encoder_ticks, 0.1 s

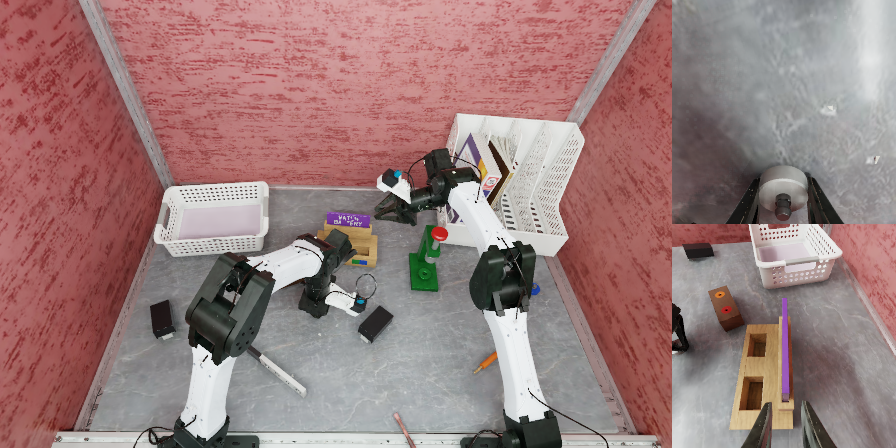R joints 11 150 148 -64 -56 -60, 529 -59 147, 8 84 -53, 100 -10 0, 24. L joints -34 118 83 -54 0 72, 320 96 16, 1 0 -100, -97 26 -1, 33. Camera -128 71 884, 64 -2 -77, 0 -100 2
2175,3752,3729,1325,1416,1361,24,1664,3392,2988,1435,2047,2862,33

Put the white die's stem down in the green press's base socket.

2175,3752,3729,1325,1416,1361,27,1665,3388,2990,1430,2048,2863,0
